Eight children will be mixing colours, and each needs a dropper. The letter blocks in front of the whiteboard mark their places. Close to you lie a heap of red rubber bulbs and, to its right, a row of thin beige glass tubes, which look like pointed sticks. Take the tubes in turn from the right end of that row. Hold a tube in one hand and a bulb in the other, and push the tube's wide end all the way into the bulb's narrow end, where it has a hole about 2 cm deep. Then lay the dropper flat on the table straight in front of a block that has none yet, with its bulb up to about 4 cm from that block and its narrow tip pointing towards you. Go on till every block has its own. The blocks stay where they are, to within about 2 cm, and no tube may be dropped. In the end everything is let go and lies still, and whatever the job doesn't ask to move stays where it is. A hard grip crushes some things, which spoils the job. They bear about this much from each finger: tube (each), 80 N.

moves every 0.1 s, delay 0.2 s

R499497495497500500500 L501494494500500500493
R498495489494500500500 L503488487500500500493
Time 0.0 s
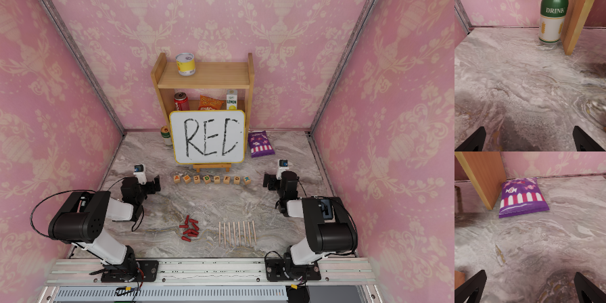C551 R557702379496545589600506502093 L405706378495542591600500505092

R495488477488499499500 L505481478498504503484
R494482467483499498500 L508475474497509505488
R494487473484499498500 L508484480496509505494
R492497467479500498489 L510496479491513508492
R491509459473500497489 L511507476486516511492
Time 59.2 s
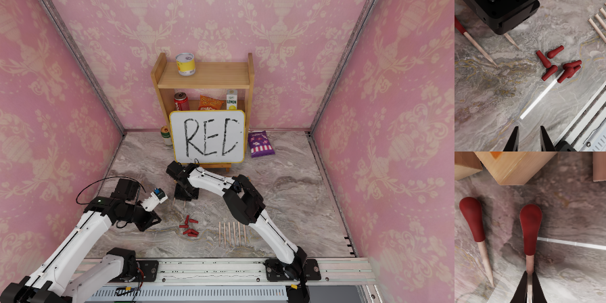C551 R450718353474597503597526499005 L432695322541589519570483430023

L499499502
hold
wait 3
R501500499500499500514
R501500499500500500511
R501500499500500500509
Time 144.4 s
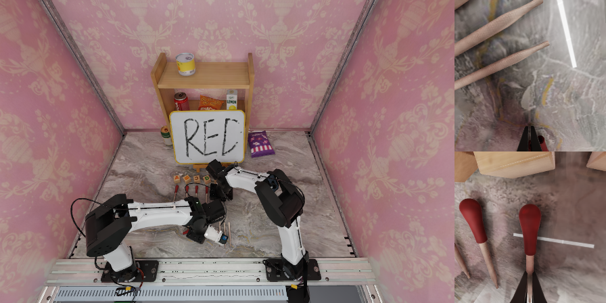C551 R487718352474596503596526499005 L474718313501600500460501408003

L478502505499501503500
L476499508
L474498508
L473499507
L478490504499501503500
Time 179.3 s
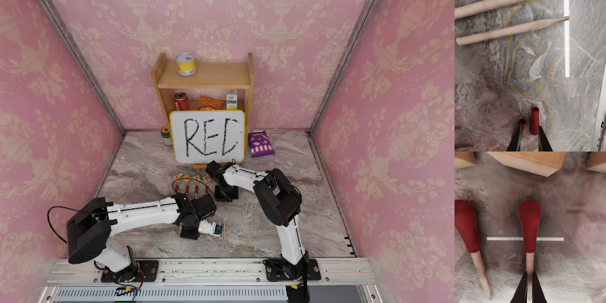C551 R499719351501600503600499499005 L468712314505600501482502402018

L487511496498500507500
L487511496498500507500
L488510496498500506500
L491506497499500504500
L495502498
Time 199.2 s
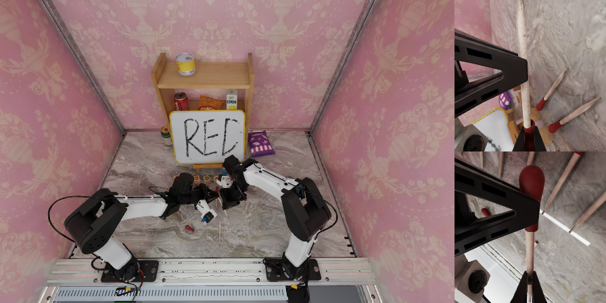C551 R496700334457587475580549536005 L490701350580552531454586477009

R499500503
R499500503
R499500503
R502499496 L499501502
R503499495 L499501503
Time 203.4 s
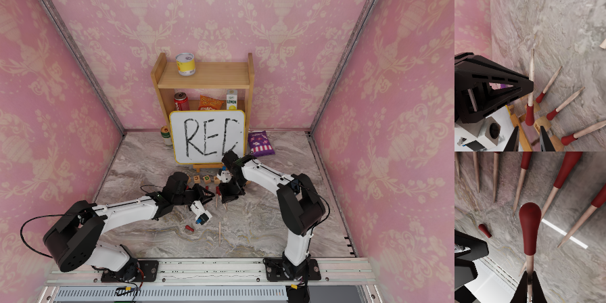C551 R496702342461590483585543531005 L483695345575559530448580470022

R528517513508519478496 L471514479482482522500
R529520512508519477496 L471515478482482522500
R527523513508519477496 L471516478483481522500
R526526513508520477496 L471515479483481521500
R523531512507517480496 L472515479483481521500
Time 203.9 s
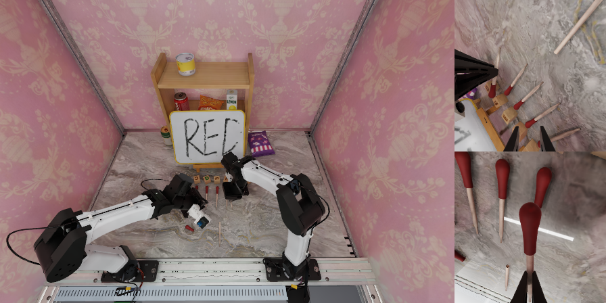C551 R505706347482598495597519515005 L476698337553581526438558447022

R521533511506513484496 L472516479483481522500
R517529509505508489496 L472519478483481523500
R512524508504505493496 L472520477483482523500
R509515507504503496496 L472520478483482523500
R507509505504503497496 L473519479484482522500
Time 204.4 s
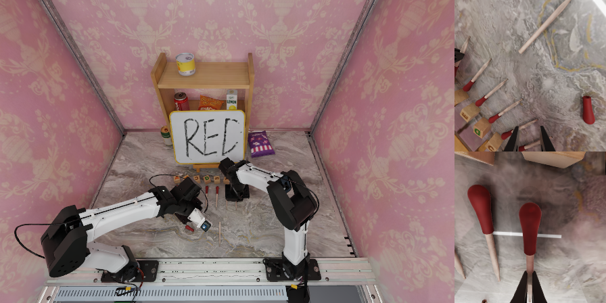C551 R510716350498600500600502502005 L470703329528595516439531427022

R507506503503502498496 L475519480485483521500
R507506501502502498496 L477517482487485518500
R507505501502502497496 L480514485490487516500
R506504500501501497496 L485508490493491512500
R505503500 L488507492496494508500
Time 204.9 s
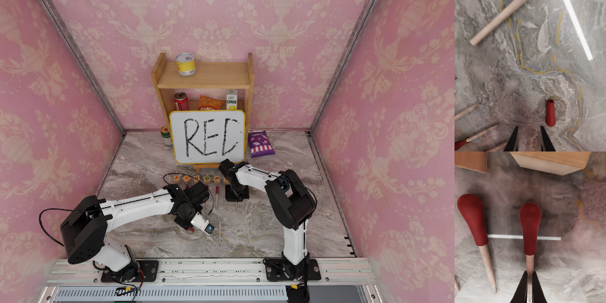C551 R510718351499600502600501502005 L464710323506600502448505415022

R504502501 L489506494498496506500
R502502500 L489508493499497505500
R502501500 L488511492499498505500
L487513492499499505500
L489511493499499504500
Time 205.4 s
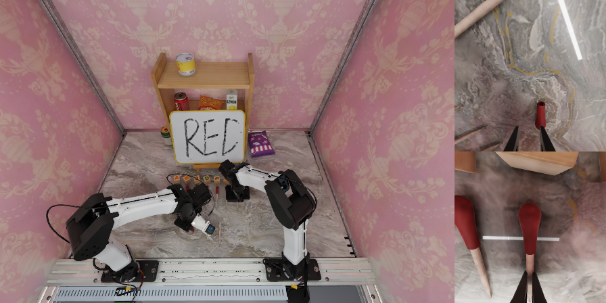C551 R511718351501600503600499501005 L463712321502600500452501413022

L491508496500499503500
L492505497500499503500
L492504497500499503500
L492503497500499503500
L492503497499499504500
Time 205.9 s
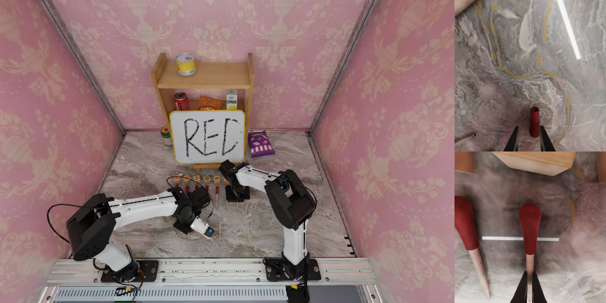C551 R512718351501600504600499501005 L462714320502600499451500413022

L493502497499499503500
L494501498
L495501498
L496500498
L498500499
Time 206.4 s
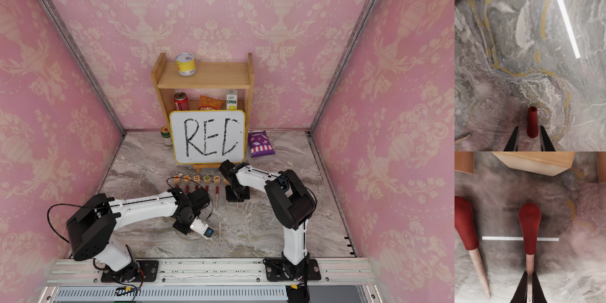C551 R512718351501600504600499501005 L461715320500600499452499412022

hold
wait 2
R500500499500500500507 L500506500
L499513501
L500514501
L502513502
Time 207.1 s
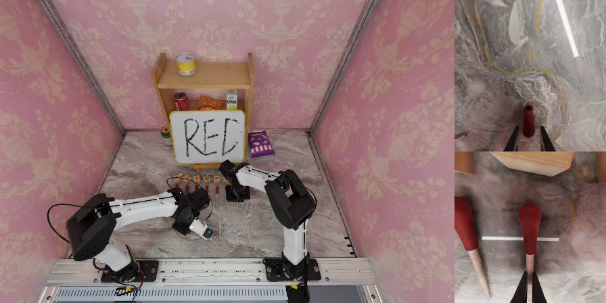C551 R512718351501600504600499501005 L459715319498600498452498412022

L504511503
L504510503
L504508503
L503506503
R500500499500500500514 L503505502501500499495
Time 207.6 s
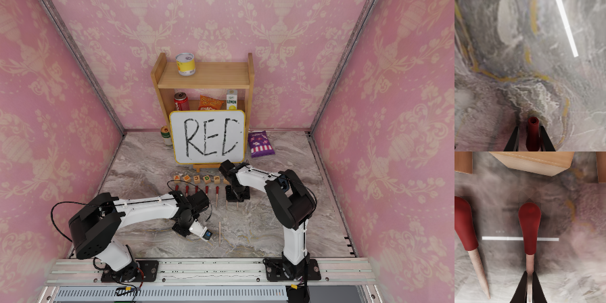C551 R512719351501600504600499501005 L459719319498600498452498412022

R500500499500500500510 L503505502501500499495
R499500500500500500506 L503505502501500499494
R498500500 L502505501500500500494
R498500500 L502505501500500500494
L501505499499500500495
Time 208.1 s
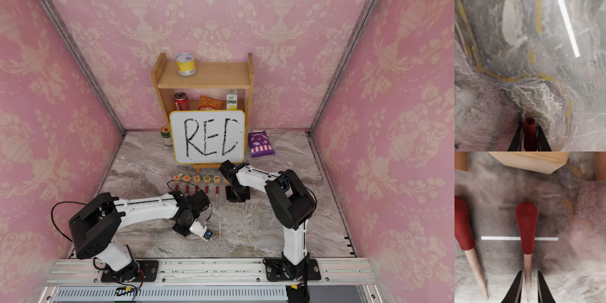C551 R512719351502600503600498501016 L460719320499600500452500412013

L500505499499500500495
L500505498499500500495
L499505498499500501507
L499503498
L499502498
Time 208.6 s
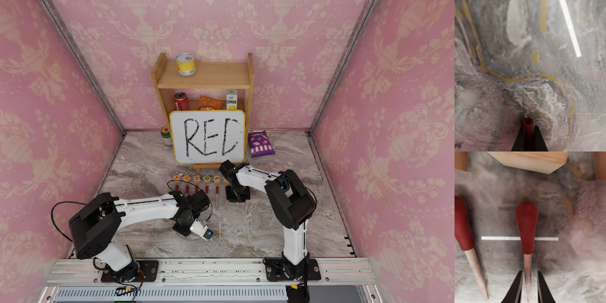C551 R512719351502600503600498500016 L460719320499600500452500412011

R499496501 L499493498
R499492501 L500485498
R499483500 L500477500504504495500
R498475499 L502469501509507489500
R492468488 L505464506514511483500
R485463479 L506465509516513482500
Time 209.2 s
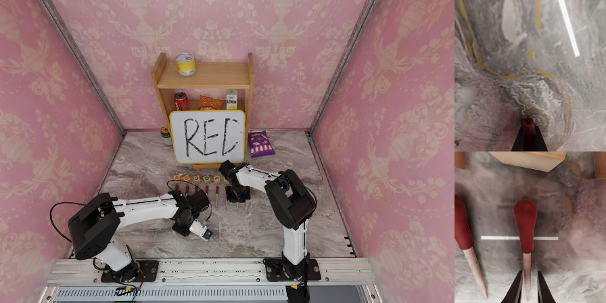C551 R513718350503600501600497500016 L459716319501600502452503412011

R485467480502500502500 L507476509512511487500
R482475473 L508480513512511487500
R483485469500501501500 L508481516513511486500
R483488469 L508480516512510486500
R483490465499500501506 L512478518514511484500
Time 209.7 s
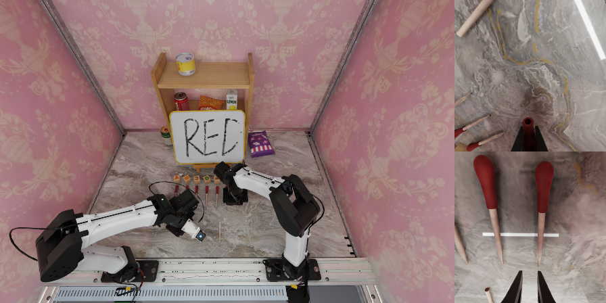C551 R507711342502600502600498501016 L459708321518597515444523420012

R483490464499501501506 L514478521514512483500
R484490467500501501505 L513482519513511485500
R483492465500501502500 L514480521514512484500
R483494464500502502500 L517480523516514482500
R485495469 L515480521515512483500
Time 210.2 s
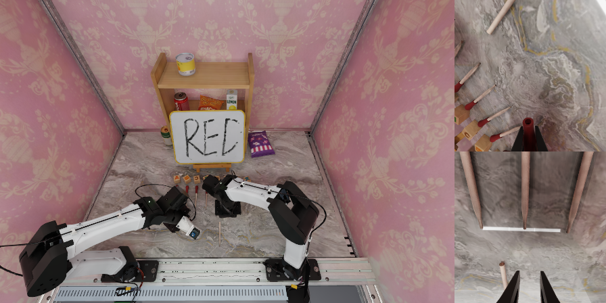C551 R500711328503600500600497503022 L460705327534591524442540430012

R483502470500502502500 L517478524517514481500
R483507474500502503500 L519476525518514481500
R486508480500502503500 L517476522517513483500
R488507485 L519474523518514481500
R489507491 L519472525519515480500
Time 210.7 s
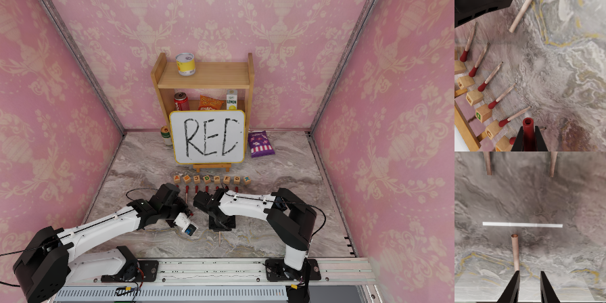C551 R495714315503600499600497503022 L461705333550581531443558442012

R492506493 L516475522517512482500
R494504495 L517476520517512484500
R497501497 L517476517516512485500
R497499498 L514477517515511486500
R498499498 L512478516514510487500
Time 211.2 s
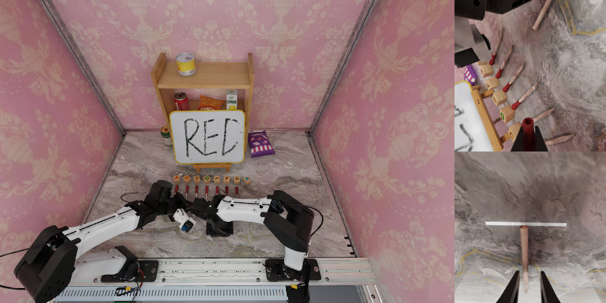C551 R493716313501600499600499501022 L464702340566567534448573456012

R498499498 L511479512512508489500
R498499498 L510480511511507491500
L509480511510506492500
L508482513509505493500
L507483511508504494500
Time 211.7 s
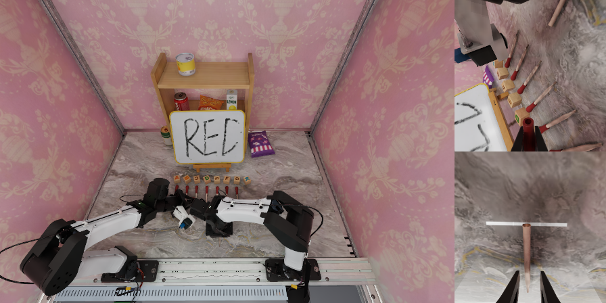C551 R492716313501600499600499501022 L466700343574558535453581465012

L507483509507504495500
L506482507507503495500
L505483507507503495500
L505484507506502496500
L504485507506502496500
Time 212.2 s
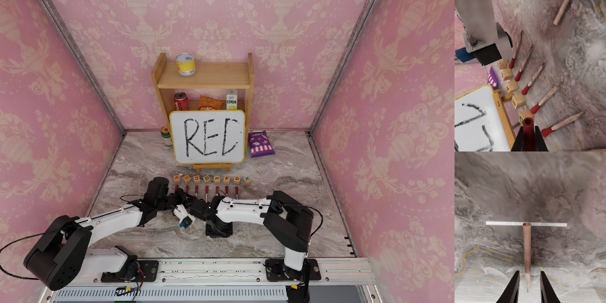C551 R492716313501600499600499501022 L467699344576556535454583468012

L504487506505502497500
L503488505504501498500
L503491504503501499500
L502494503
L501497501
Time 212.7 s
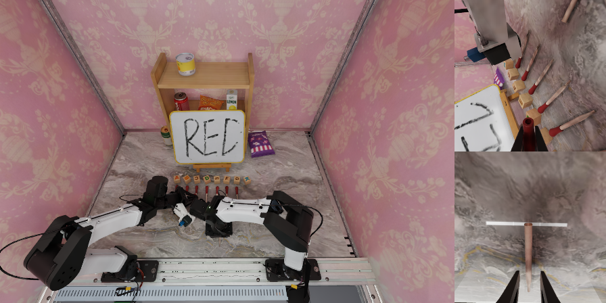C551 R492716313501600499600499501022 L468696346578552535456585472012

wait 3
R500504500
R500509498
R500510499
R500511499
R502511499
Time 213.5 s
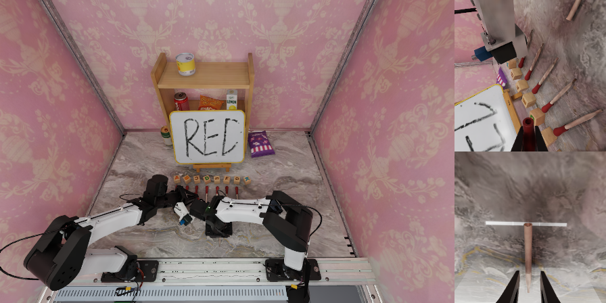C551 R492717313501600499600499502022 L468696346578552536456586473012

R503512499
R504510499
R503508499
R503506499501500499495
R503506499501500499495
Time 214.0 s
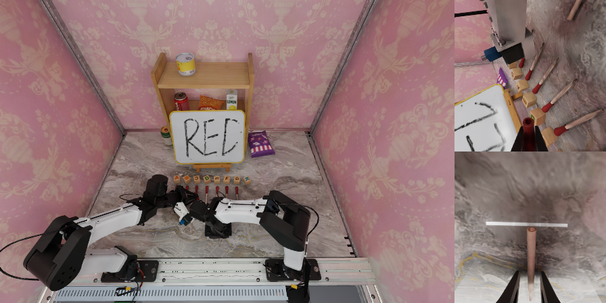C551 R491719313501600499600499502021 L468696346578551536456586473012

R504506499500500499494
R505506500500500499494
R505506499500500499494
R506505499500500498495
R506505499500500498495
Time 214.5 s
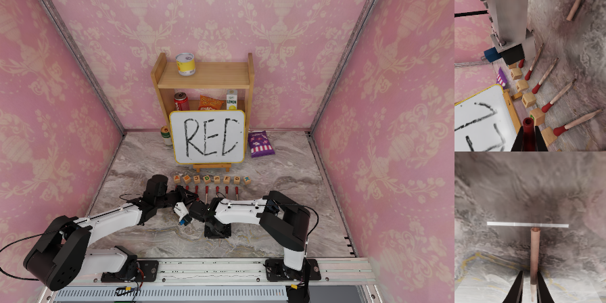C551 R491719313500600500600500502012 L468696346578552536456585473012

R505505499500500498495
R505505499500500498495
R505505499500500498495
R505505499
R505505499
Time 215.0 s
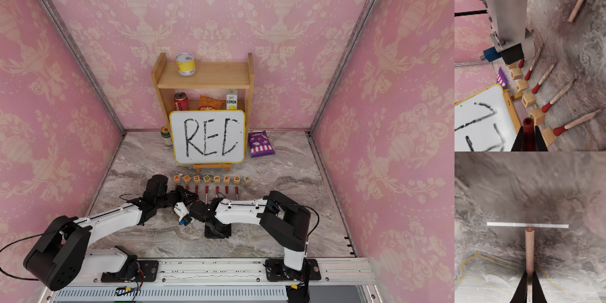C551 R491719313500600500600500502005 L468696346578552536456585473012

R505504499500500498507
R505502499
R505494499 L502500501
R505485499 L505501501
R506475500498496504500 L512502503500501499500
R506464502497491509500 L519504505500503499500
R505457507496487517500 L528507508499504499500
R506455510496484522500 L533508510499504499500
R511463512495482523500 L537508509500504499500
R512469512494479524500 L538508508500504498500
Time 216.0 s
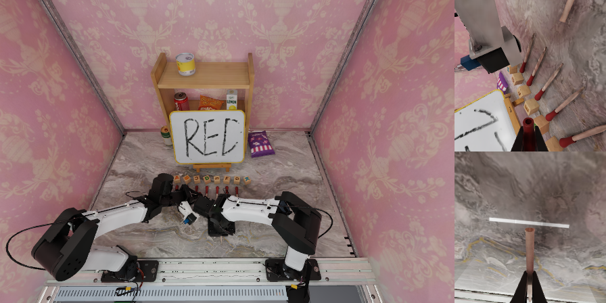C551 R495710315489599496599512510005 L477697348579552531454585475012

R510473515495478525500 L534507506
R507474517496477526500 L529506505500501498500
R500477510498480522500 L518504503
R494478510499482521500 L511503503
R491479510499483519500 L507504502
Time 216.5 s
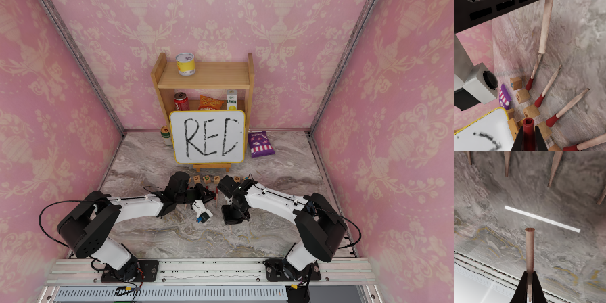C551 R503706322471595486592531522005 L488699349581551528453586478012

R491480513499485518500 L507505501
R491481514499489515500 L506506500
R487481513501491513500 L504506501
R485480511502493511500 L503505501
R485481512502495509500 L503505501
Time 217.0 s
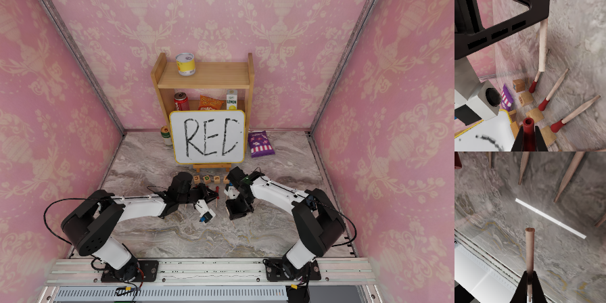C551 R503705325462590479584543532005 L490699349581551529454586478012

R486482514502497508500 L502506501
R487483514501498507500 L502505500
R488483513501499507500 L501502500
R489483510501499507500
R491483508502499507500
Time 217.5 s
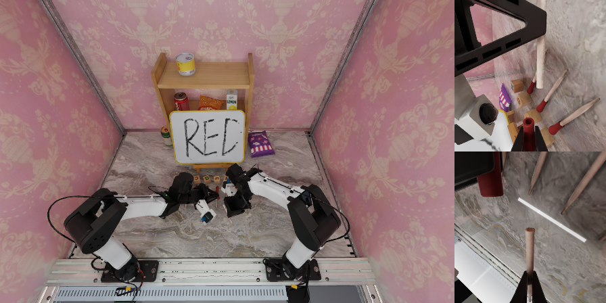C551 R501704328461589478582545535005 L490700349581551528454586477012

R491483507502499507500
R491483507502499507500
R491484507502499507500
R491484507502499507500
R493485506501499506500
R495489503501499504500
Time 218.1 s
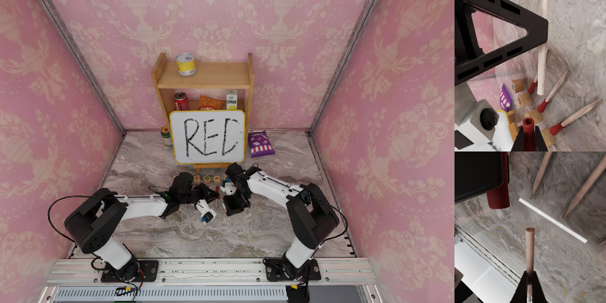C551 R500703329459588478581547535005 L490700350581551529454586477012

R498494501
R500497499
R500498499
hold
hold
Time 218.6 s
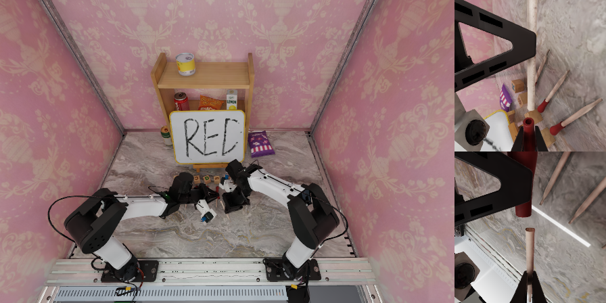C551 R499701330456587478579549536005 L490700350581551529454586477012

hold
hold
hold
hold
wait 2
R499500503500500500490 L500501499500500501490
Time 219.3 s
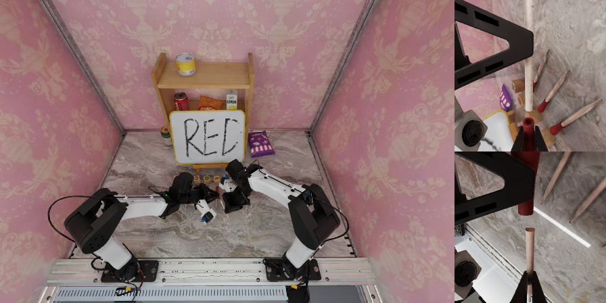C551 R498700330456587478579549536005 L490700350581551529454586477012

R497499506
R497499505
R498502503
R500506500
R501506499
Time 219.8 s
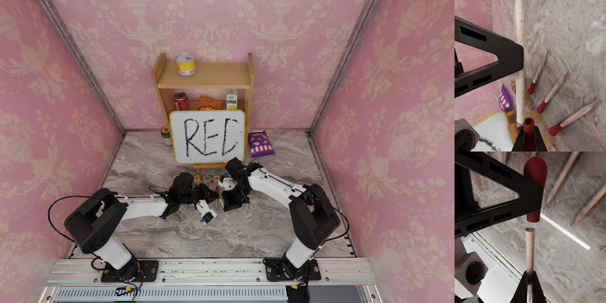C551 R497698332455587480578550537005 L490700349581551528454586477010

R501506499
R501506499
R501506500
R501505500
R500503500
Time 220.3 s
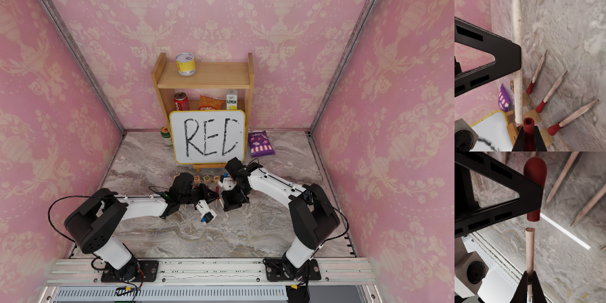C551 R498699331455587479579550537005 L490701349581552529454585477010

hold
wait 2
R499502502502498501496
R498503503502497501496
R498503503502497501496
R499502502
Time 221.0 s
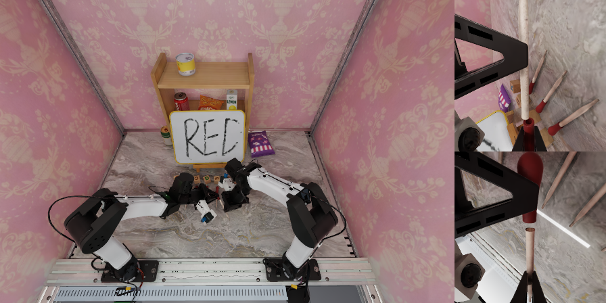C551 R498700331456587478578549538005 L490701349581552529453585477010

R499500502
R499499502
R499500502
R499500502
hold
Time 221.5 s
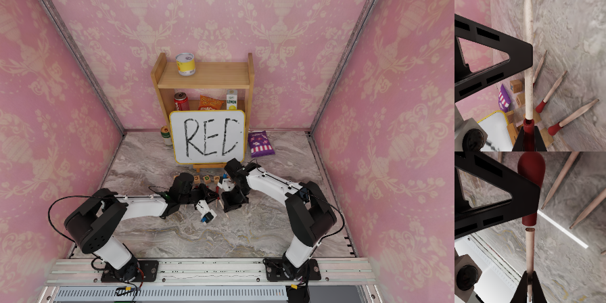C551 R497701331456587477578549539005 L490701349581552529453585477010

hold
hold
hold
hold
R500500499
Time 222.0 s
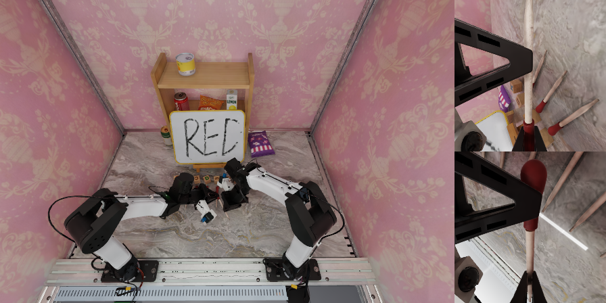C551 R497701332455587478577549540005 L490701349581552529453585477010

R500499500499501499496
R500499501
R499499501
R499499502
R498499503
R497499504
R497500504
R497500505
R496500506499502499496
R496500505
R497500505
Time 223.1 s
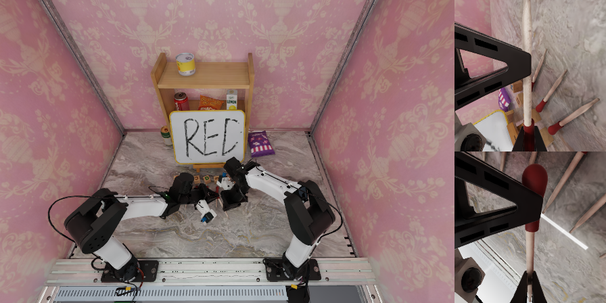C551 R497700333456587477578549539005 L490701350580552529453585477010

R497500504
R497500504
R497500504
R497500504
R498500503
R498500503
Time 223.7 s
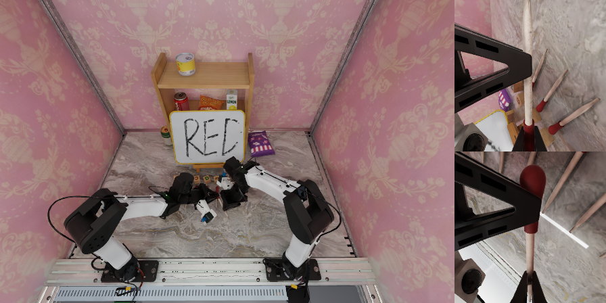C551 R496700333456587477578549538005 L490700350580552529453585477010

hold
hold
hold
hold
R499500503
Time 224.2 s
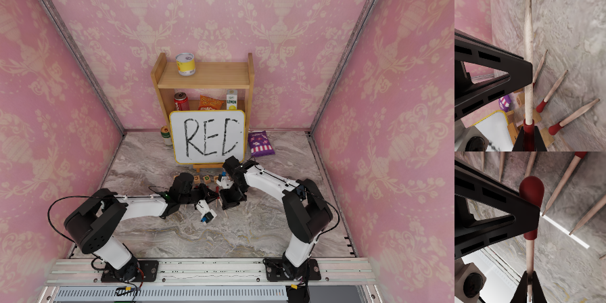C551 R496700334456587478579549537005 L490700349581552529454586477010

R497500506499500500496
R496500508
R496500508498501500496
R497500507
R497500508
R497500508499501500496
R498500506
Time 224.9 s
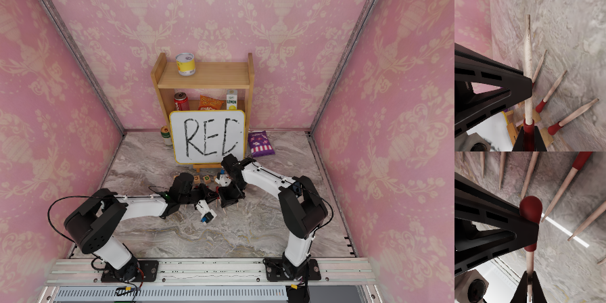C551 R494700337457587476580549536005 L490701349580552529453585477010

R499500505
R499500504
R499500504
R499500504
R499500504
R499500504
R499500504
R499501503
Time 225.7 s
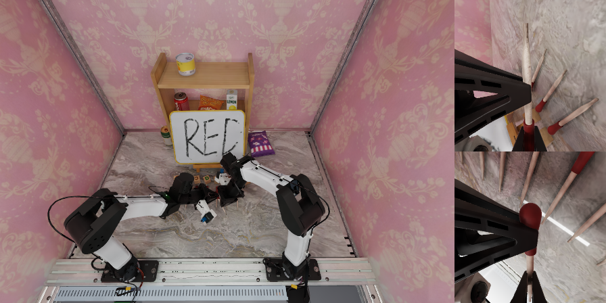C551 R494700337458587475580549535005 L490701349580552529453585477010

R499501503
R499501503
R499501503
R499501503
R500501502
R500501502
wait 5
L501500499500501499514
L501500499499501499513
L501500499499501499511
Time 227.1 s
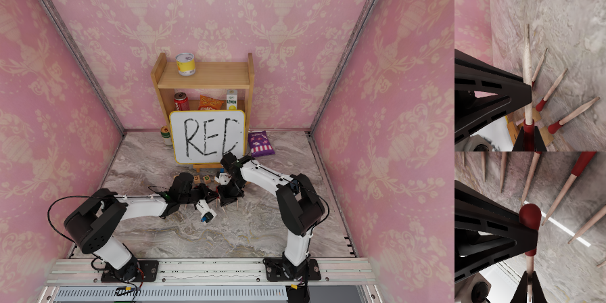C551 R494700338457587476580549535005 L490700350580552529453585477011

R503500491496499498496 L497504502
R504500487495499498496 L495506503499497503500
R504500487495499498496 L495505503499497503500
R503500489495499498496 L488501501499497503500
R503500490496499498496 L481497498499497503500
R507501494497501497496 L471492493495493502500
